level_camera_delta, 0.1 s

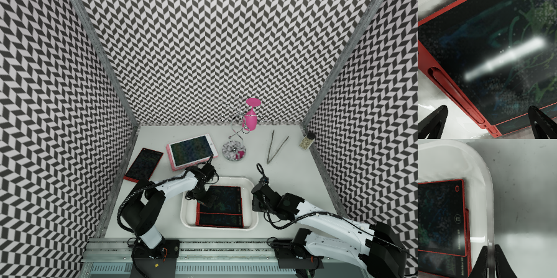R 214 837 288, -17 90 40, 98 21 -5, 8. L -39 875 307, 10 99 -9, 88 -13 -45, 90. Camera 910, -1 78 63, 100 1 0

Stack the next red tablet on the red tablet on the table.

R495509486494491499492 L502501502501500499501
